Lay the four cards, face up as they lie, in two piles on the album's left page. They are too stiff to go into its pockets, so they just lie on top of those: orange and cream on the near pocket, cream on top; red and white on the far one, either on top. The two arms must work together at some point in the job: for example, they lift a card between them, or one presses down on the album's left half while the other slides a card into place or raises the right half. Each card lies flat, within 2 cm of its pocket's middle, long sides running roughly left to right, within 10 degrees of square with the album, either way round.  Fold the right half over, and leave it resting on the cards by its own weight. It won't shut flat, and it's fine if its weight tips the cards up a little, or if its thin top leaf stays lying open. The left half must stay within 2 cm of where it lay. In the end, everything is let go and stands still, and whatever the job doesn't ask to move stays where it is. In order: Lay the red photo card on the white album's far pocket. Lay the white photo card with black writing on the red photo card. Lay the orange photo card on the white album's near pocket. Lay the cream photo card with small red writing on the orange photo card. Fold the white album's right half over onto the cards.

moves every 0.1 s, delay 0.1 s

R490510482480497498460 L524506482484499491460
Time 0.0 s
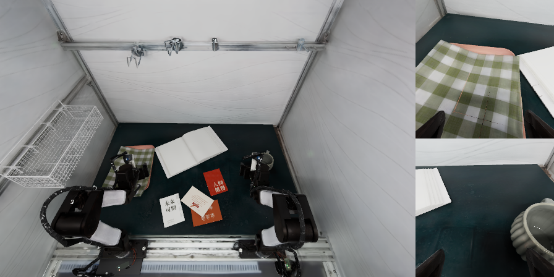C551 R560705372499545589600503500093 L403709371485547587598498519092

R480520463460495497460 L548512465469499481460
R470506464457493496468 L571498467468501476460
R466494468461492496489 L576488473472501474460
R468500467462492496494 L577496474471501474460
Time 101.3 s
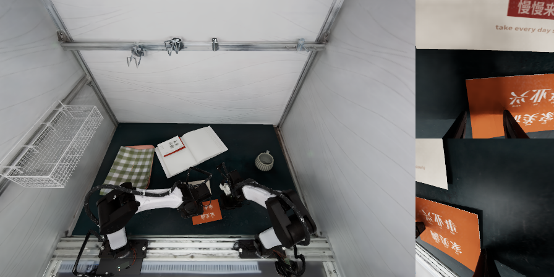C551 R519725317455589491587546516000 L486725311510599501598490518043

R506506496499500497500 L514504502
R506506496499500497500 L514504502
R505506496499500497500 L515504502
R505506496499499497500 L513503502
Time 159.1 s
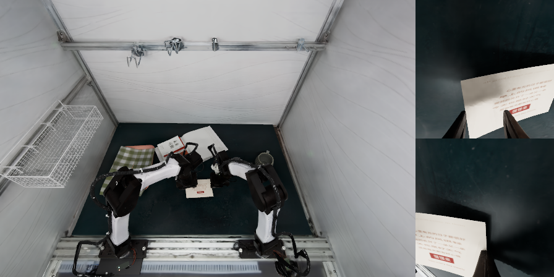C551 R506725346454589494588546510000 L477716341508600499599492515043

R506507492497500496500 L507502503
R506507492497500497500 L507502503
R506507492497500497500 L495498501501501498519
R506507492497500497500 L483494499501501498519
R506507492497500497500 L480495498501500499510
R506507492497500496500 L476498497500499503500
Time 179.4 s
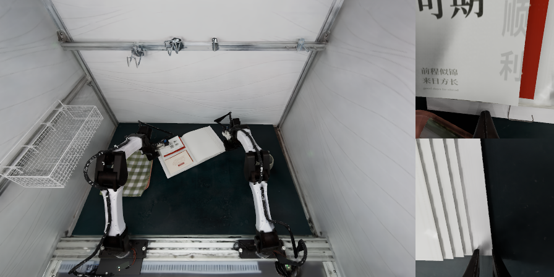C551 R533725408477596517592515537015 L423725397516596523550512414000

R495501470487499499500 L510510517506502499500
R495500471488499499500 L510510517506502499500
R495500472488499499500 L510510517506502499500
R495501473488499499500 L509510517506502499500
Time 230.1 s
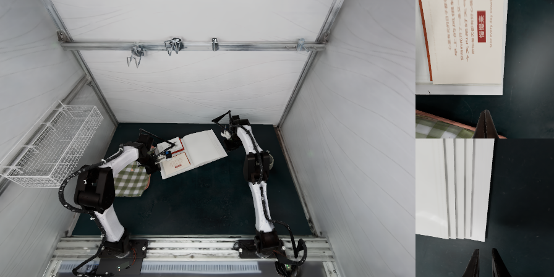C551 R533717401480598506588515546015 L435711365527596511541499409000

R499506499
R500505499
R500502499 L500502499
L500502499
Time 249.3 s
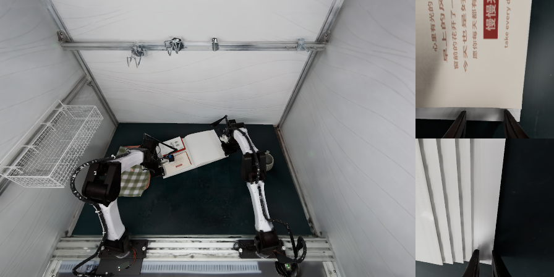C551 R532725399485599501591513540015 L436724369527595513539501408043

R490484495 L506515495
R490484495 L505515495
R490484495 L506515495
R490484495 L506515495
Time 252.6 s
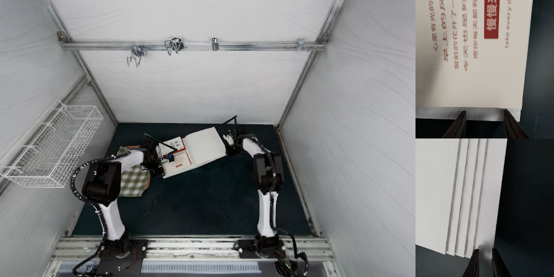C551 R532717398464586535586517547015 L436724369527595513539501408043

R479483508520494526500 L506515495
R479486501516495527500 L506515495
R479486497505497530500 L506515495
R479487493495498533500 L506515495
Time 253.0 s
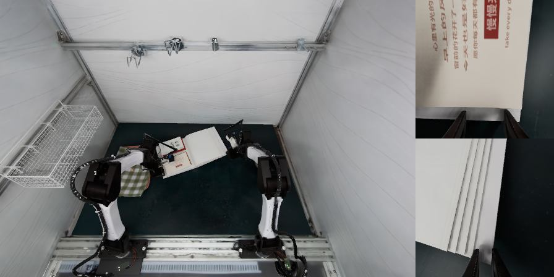C551 R532716397453574548585522548015 L436724369527595513539501408043

R480485494490498535500 L505515495
R481486494488498536500 L506515495
R482487496488498535500 L506515495
R484489497487498535500 L506515495
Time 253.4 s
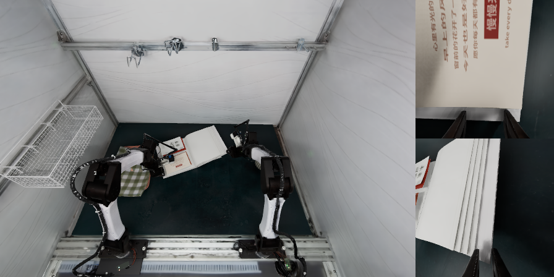C551 R532711397439564546579546540015 L436724369527595513539501408043

R485491498487499534500 L506515495
R487494499486499534500 L506515495
R491502500487499529500 L505515495
R495509501489499524500 L505515495
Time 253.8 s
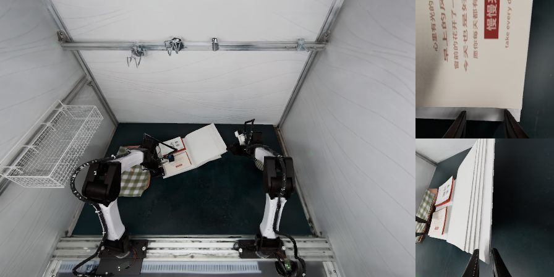C551 R530705397425550543564571530015 L436724369527595513539501408043

R498513502493499516500 L506515495
R508513509499502508500 L506515495
R514511515503504503500 L506515495
R516512518505505500500 L506515495
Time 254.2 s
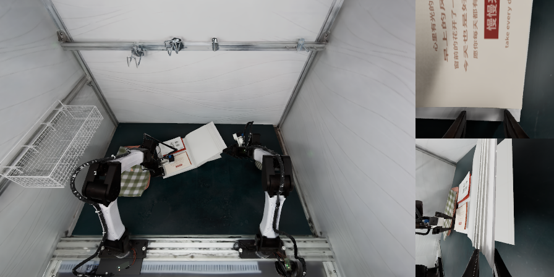C551 R525705392415542533550583524015 L436724369527595513539501408043

R517513520506505499500 L506515495
R518514520507505498500 L506515495
R517512520507505498500 L506515495
R514505518508504497500 L506515495
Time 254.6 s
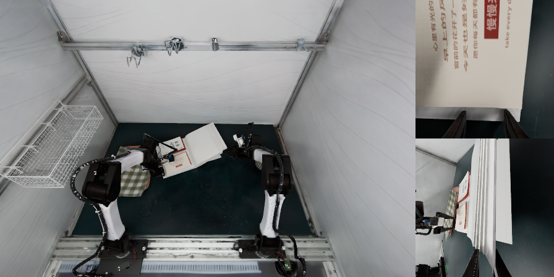C551 R526710393415542533550584521015 L436724369527595513539501408043

R510496516510503497500 L506515495
R508491515510503497500 L506515495
R508491515510503498500 L506515495
R507492513508503498500 L505515495
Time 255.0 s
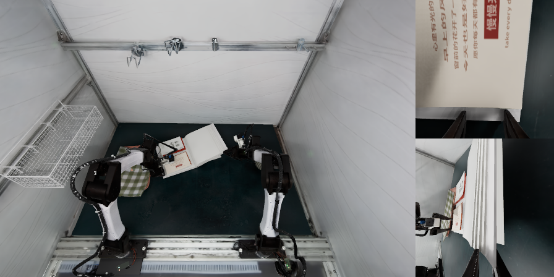C551 R526710394416541534550583524015 L436724369528595513540501408043

R506494510506502498500 L505515495497502501500
R503497504 L505515495497502501500
R498498499 L505515495497502501500
R496498497 L505515495497502501500
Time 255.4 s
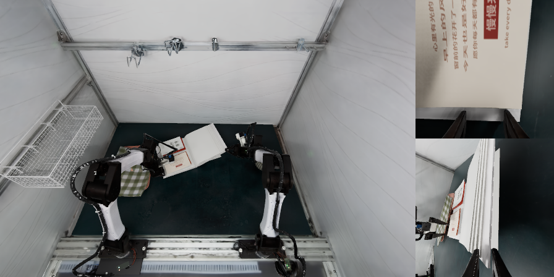C551 R529709398418540540553580527015 L436724369528595513540501408043

R497498497 L505515495497502501500
R497499497 L505515495497502501500
R498499497 L505515495497502500500
R498499497 L505515495497502500500
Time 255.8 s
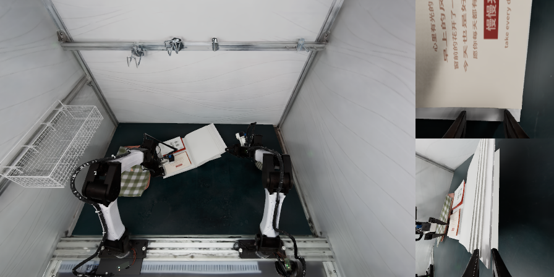C551 R529709398418541539553580527015 L436724369527595513540501408043

R499499497 L505515495497502501500
R499500497 L505515495497502501500
R499500498 L505515495497502501500
R499500498 L505515495497502500500
R492491507494507499517 L505515495497502500500
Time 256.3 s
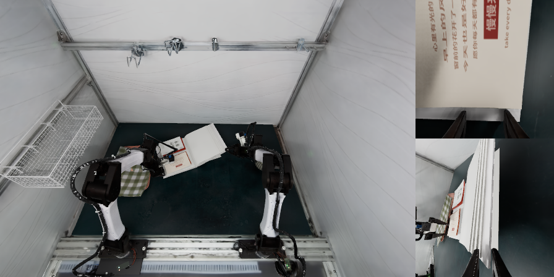C551 R529709398418541539553580527015 L436724369527595513540501408043

R484483517489514497517 L505515495497502500500
R478469516497516493510 L505515495497502500500
R474454511509515489500 L505515495497502500500
R473448502515513488500 L505515495497502501500
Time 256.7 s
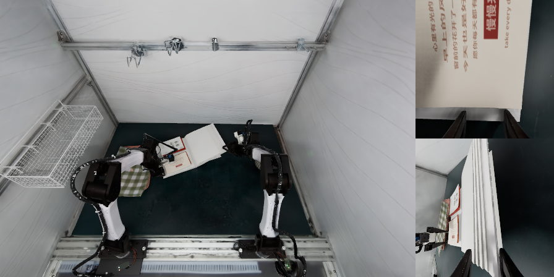C551 R524704400425548545560578516032 L436724369527595513540501408043

R474453497517513488500 L505515495497502501500
R475466496516514487500 L505515495497502500500
R477477495515514486500 L505515495497502500500
R477482494517514480500 L505515495497502500500
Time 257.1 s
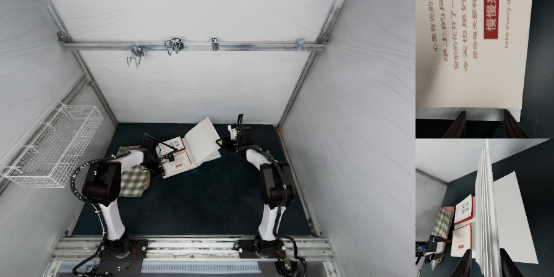C551 R514689397435549558571566524032 L436724369527595513540501408043

R476483493519513475500 L505515495497502500500
R473482492522511473500 L505515495497502501500
R473482491524511472500 L505515495497502500500
R474487491524510472500 L505515495497502500500
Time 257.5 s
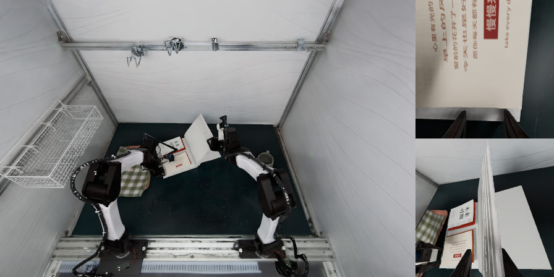C551 R501681393450550571585542531032 L436724369527595513540501408044

R474489491525510472500 L505515495497502500500
R474491491525509472500 L500504496499501500500
R473492491526509473500 L496493497500500500500
R472496491526508473500 L490473495
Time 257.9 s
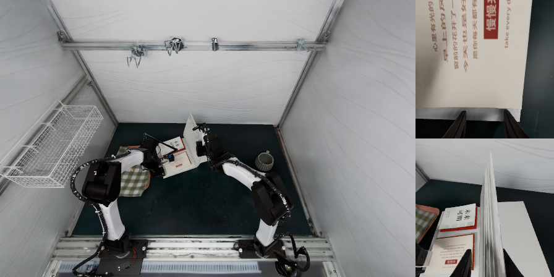C551 R487677387462544581592510538032 L436724369527595513540501408044

R472501493526508474500 L485454493
R471509494525507474500 L474447501505487497500
R471511495524506474500 L462445515512474494500
R472512494525505475500 L455458522515464491500
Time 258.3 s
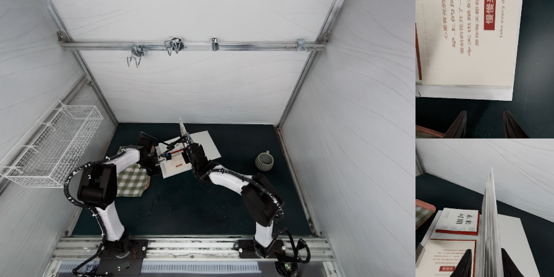C551 R474678382469533589589478539032 L430714369527595518548503412044

R471510494525505476500 L453473523515459489500
R472514493524504477500 L455482527517457488500
R475519494523504477500 L456482532519456488500
R483519497518505480500 L454478537522455488500
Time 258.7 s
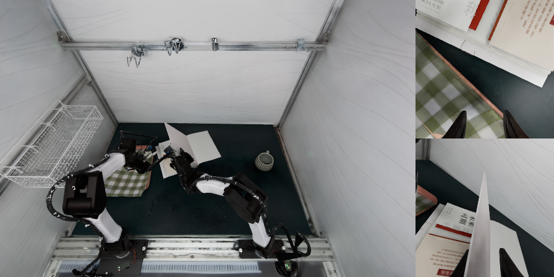C551 R460684376470522593577448537032 L415713372523590537580504440044

R490519499514506484500 L450475541524454490500
R495517501510506488500 L448475541525454490500
R497517502508507490500 L447476540525453491500
R501513504506507494500 L461476532521466494500
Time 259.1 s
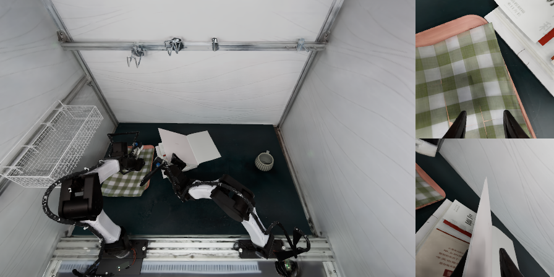C551 R453689373469518593565432534032 L402713380509582557598502481044

R506509505504508498500 L475476524516478497500
R509506506503508500500 L486480517512489499500
R510505507503508501500 L490484512508494500500
R510505507503508502500 L492487509507496501500
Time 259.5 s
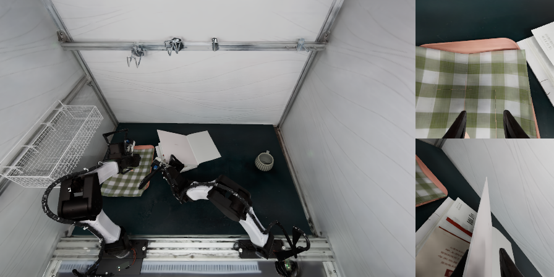C551 R452691373469517594562429533032 L398710384502576565600499497044

R510505506502508502500 L493488507506497501500
R509505506502507502500 L493489506505498501500
R509504505501506501500 L495492503503499501500
R507504504500505500500 L497494502
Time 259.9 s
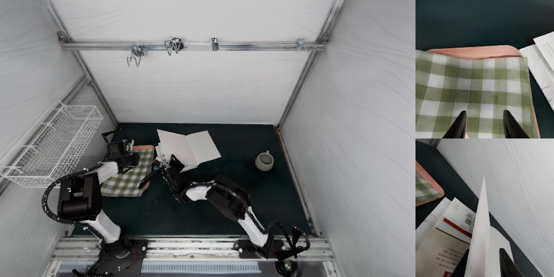C551 R453691374473514595565430529032 L396708386500573568600500500044

R506503503500503500500 L500495501
R504502502 L501495501
R502502501 L500495500
R501503501 L501496500
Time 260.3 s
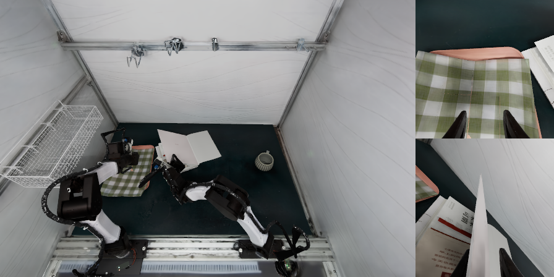C551 R454691374476514596566430527032 L396707386500573569600500500044

R501503501
R501503501
R501502501
R501502501
R501502501
R501502500
R501502500
R500503500
R500502500
R500502499
R500502499
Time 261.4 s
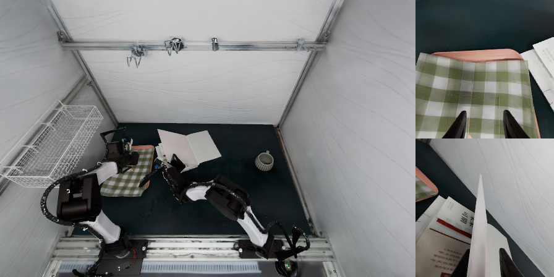C551 R455691375476514596566430527032 L396707386500572569600500500044

R497505498500500496540
R494508497502500493540
R491511494502499491530
R486509490502496491509
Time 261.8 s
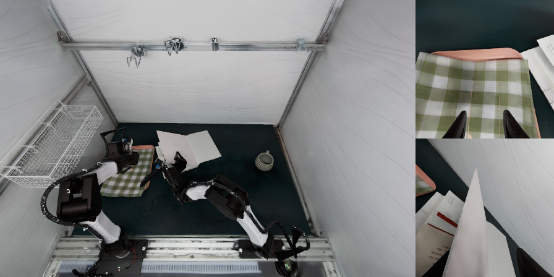C551 R456695376479515596563426526075 L396707386500573569600500500044

R484502487502494493505
R485498485502492494500
R489497477501490495500
R492497469499488495500
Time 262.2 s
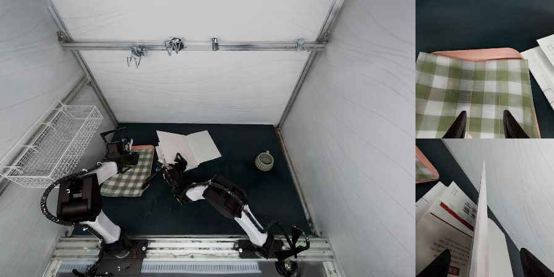C551 R457699375479517596556422526080 L396707386500573569600500500044

R498489456497486497500
R499472447498485502500
R506456442497484507500
R511453441496485510500
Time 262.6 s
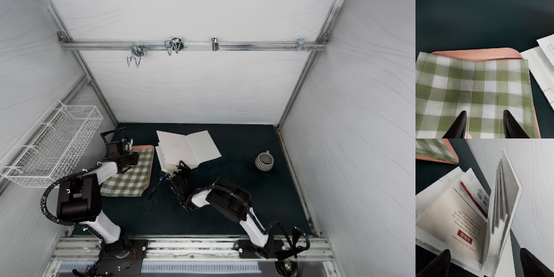C551 R462701363471524593547420536080 L396707386500573569600500500044

R525462460488488516500
R534472479480491520500
R540481493474493523500
R546487500470494524500
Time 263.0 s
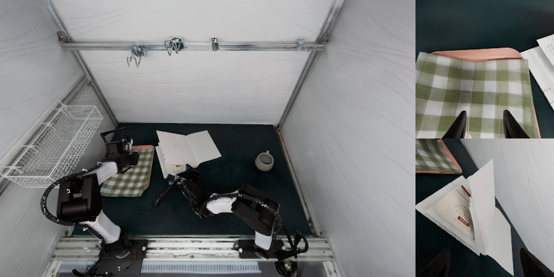C551 R476691356462530588558434548080 L396707386500573569600500500044

R526495493476493517500
R503500484484491511500
R486504480490490505500
R484504481494491503500
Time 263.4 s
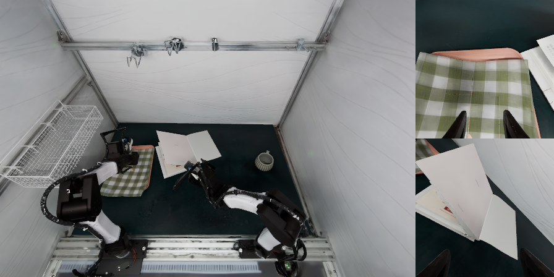C551 R487690359459539582567451556080 L396707386500573569600500500044

R486499485496492502500
R487496486498493502500
R490495489499495502500
R493492494500497502500
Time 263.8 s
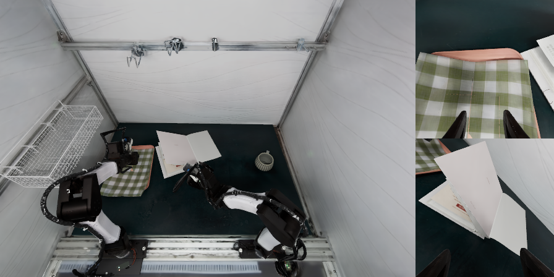C551 R484692355454542578564454562080 L396707386500573569600500500044

R498492498
R500493501
R500495501
R500497502
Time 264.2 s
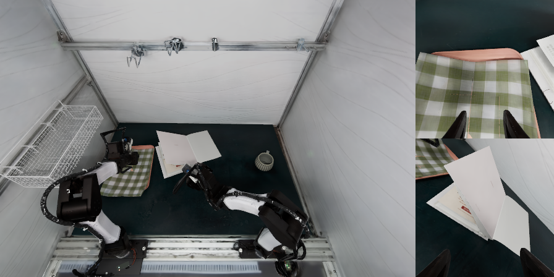C551 R483690354453541578564455563080 L396707386500573569600500500044

R500498502
R500498502
R500498502
R500498501
R500498501
R499498501
R499498501
R499498501
R499498501
R499498501
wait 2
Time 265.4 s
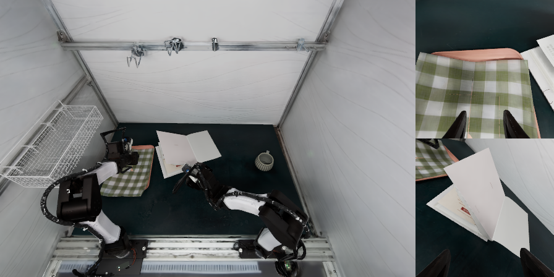C551 R483689355452541578564455563080 L396707386500573569600500500044

hold
hold
R499512504494502502460
R498523509487505505460
R497534512481507507460
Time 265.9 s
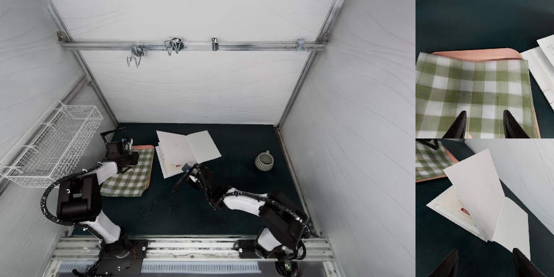C551 R482689355452541578566458563041 L396707386500573569600500500044

R498544513476508507460
R501548512474508507468
R500547511473508508492
R498549512473508508500
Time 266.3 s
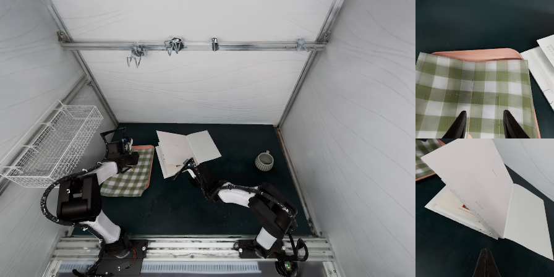C551 R481700361455553572574477563000 L396707386500573569600500500044

R497551512474508508500
R499542507480505506500
R499538505485503504500
R498532506490502502500
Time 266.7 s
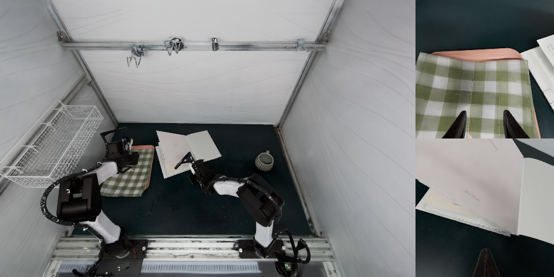C551 R480710364456563564579494561000 L396707386500573569600500500044

R496529509493501502500
R497528509495501501500
R498523508496501501500
R498518508497501501500
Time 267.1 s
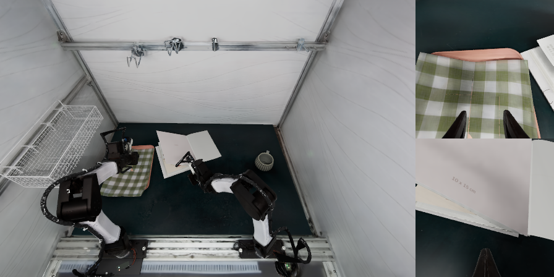C551 R479717367456566561580498560000 L396707386500573569600500500044

R498515508
R499515508
R500517507
R500517507
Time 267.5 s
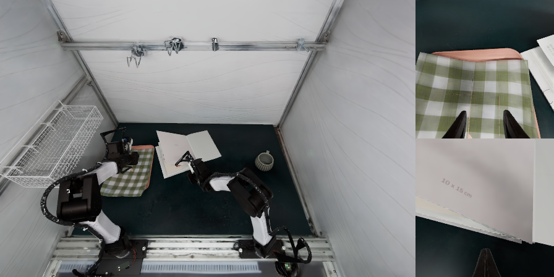C551 R478719369456566561580498560000 L396707386500573569600500500044

R500516506
R501513504
R502512502
R502511501
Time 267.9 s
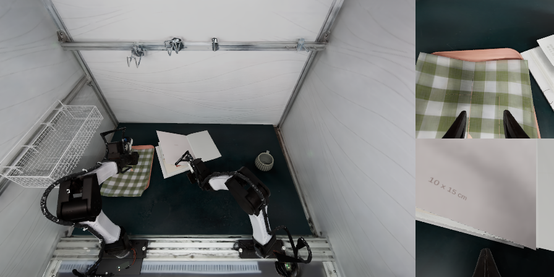C551 R477720370456566561580499560000 L396707386500573569600500500044

R503511501
R503512501
R503512501
R503511501
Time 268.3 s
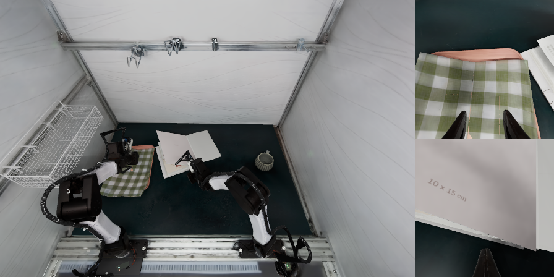C551 R477721370455566561580499560000 L396707386500573569600500500044

R502507500
R500503499
hold
hold
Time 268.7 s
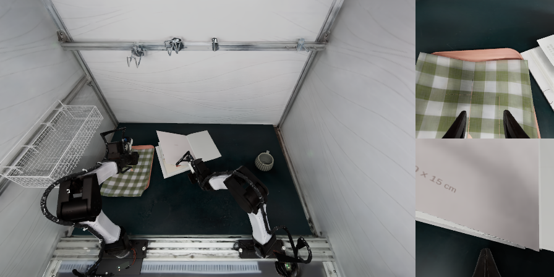C551 R478723371456566560580500560000 L396707386500573569600500500044

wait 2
R499503503
R497504508
R496503512
R497500514
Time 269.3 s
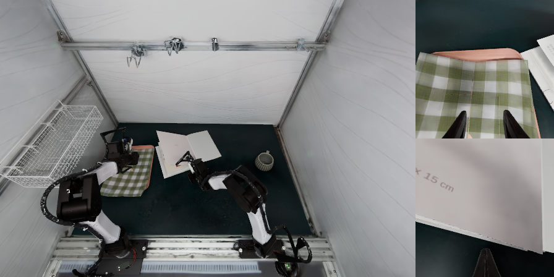C551 R477724372456567560580500560000 L396707386500573569600500500044

R499498510
R501499508
R502500508
R502500510
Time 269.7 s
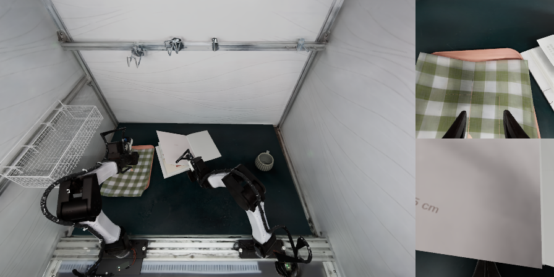C551 R477724374455566560580501560000 L396707386500573569600500500044

R503500512
R504499514
R504499513
R504499511
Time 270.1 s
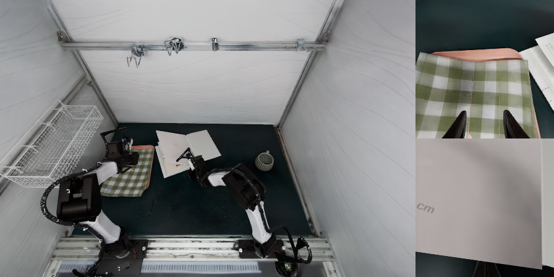C551 R477724375454567558580503561000 L396707386500573569600500500044

R504499509
R504499508
R504499509
R504499508
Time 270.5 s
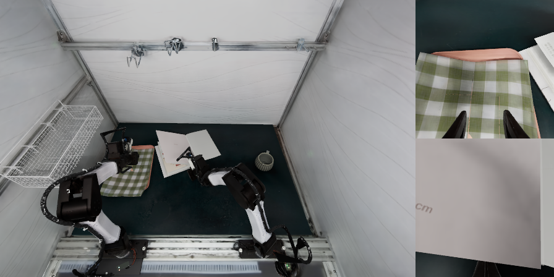C551 R477724376454567558579502561000 L396707386500573569600500500044

R504499506
R503499504
R503500503
R502499502
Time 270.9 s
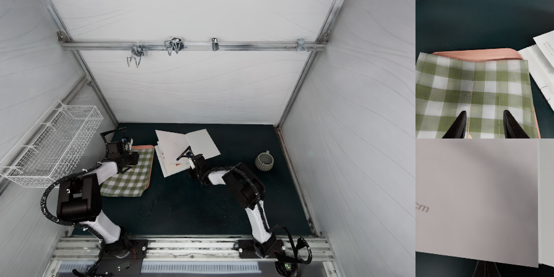C551 R477724377454567558579501561000 L396707386500573569600500500044

R503499502
R502499502
R502500502
hold
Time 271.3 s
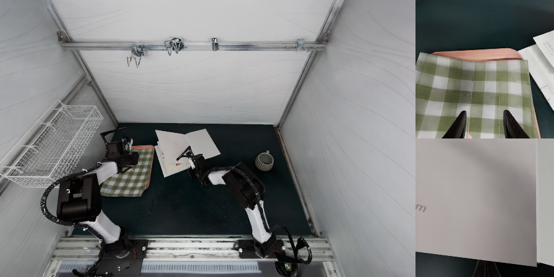C551 R477724377455567559580500560000 L396707386500573569600500500044

hold
hold
hold
R500499495 L509502489501496496460
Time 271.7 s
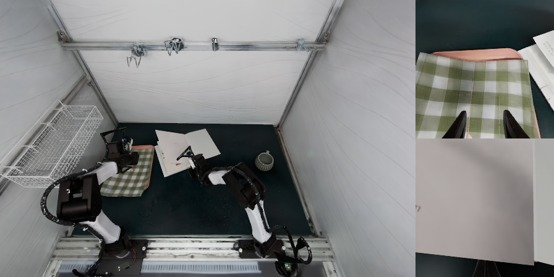C551 R478724378456567560580500560000 L396707386500573569600500500044

R502498491 L519503478502491492460
R503498488 L523504471503489490476
R506495480 L527502469504487488500
R507491472 L525499471506485486500
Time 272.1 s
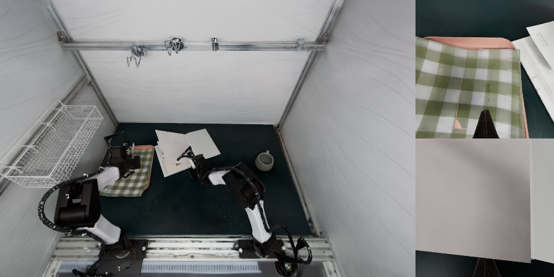C551 R479724378457566562581498558000 L403709378501573569600493507000

R506489467498497501500 L521500473505485487500
R511480468498497502500 L522501471505484486500
R515471470499496503500 L522502471505483486500
R516468471499496503500 L521503471505484487500
